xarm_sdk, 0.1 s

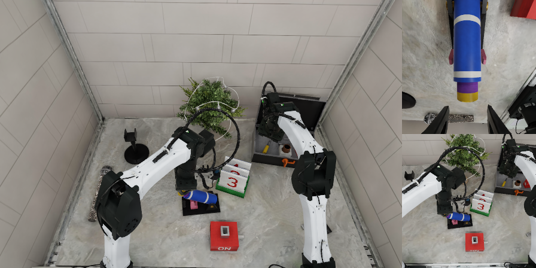R 532 -249 127, 32 -12 -94, 46 88 5, 40. L 266 109 167, -3 12 -99, -99 -12 2, 47. Camera -129 54 922, 65 -1 -76, 0 -100 1
right.set_servo_cartesian([532.2, -248.5, 127.5, 177.2, 19.9, 151.3])
right.set_gripper_position(355)
left.set_servo_cartesian([266.0, 109.2, 167.2, 178.9, 7.0, -83.5])
left.set_gripper_position(420)

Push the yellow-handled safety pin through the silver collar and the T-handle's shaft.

right.set_servo_cartesian([518.5, -250.2, 105.6, 180.1, 15.8, 151.9])
right.set_gripper_position(351)
left.set_gripper_position(423)
